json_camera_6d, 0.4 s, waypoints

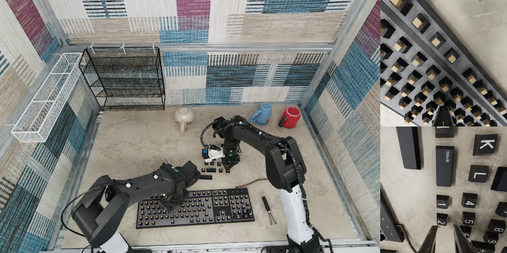R 165 175 968, 1 75 66, 4 -66 75, 21. L -55 316 865, 1 65 76, 66 -57 48, 0. Camera 899, -2 -63 -78
{"right": {"position": [0.165, 0.175, 0.968], "rotation": [-0.999, -0.017, 0.035, 0.037, -0.662, 0.748], "gripper": 0.021}, "left": {"position": [-0.055, 0.316, 0.865], "rotation": [-0.751, -0.499, 0.432, 0.660, -0.574, 0.485], "gripper": 0.000}}

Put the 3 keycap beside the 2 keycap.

{"right": {"position": [0.194, 0.227, 0.874], "rotation": [-1.000, -0.001, 0.031, 0.024, -0.657, 0.754], "gripper": 0.027}, "left": {"position": [-0.051, 0.322, 0.878], "rotation": [-0.758, -0.491, 0.430, 0.652, -0.591, 0.474], "gripper": 0.000}}
